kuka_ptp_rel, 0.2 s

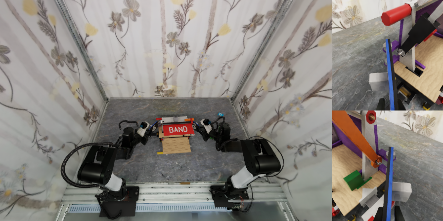R joints 4 94 30 38 -40 -20, 372 -174 94, 64 68 -36, 74 -68 3, 13. L joints -9 88 22 43 29 13, 350 160 98, 70 -63 -35, -67 -74 -2, 14. Camera -127 63 893, 64 -2 -77, -1 -100 1

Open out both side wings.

R: PTP_REL {A1 -1.72, A2 1.37, A3 2.53, A4 -3.17, A5 -3.19, A6 -3.09}
R: GRIP(12.7)
L: PTP_REL {A1 2.34, A2 1.35, A3 1.92, A4 -2.05, A5 4.06, A6 2.59}
L: GRIP(12.7)
